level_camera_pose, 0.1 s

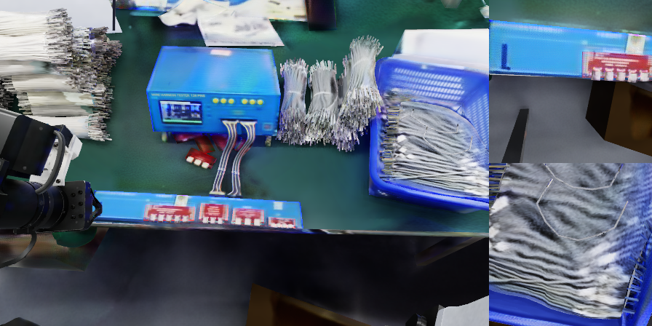R 457 451 331, -1 95 33, 100 1 2, 28. L -233 513 203, 16 93 33, 98 -17 2, 28. Camera 698, 3 87 50, 100 -3 0
R614613333499595533600501502028 L442628301516593533598483502028

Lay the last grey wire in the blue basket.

done
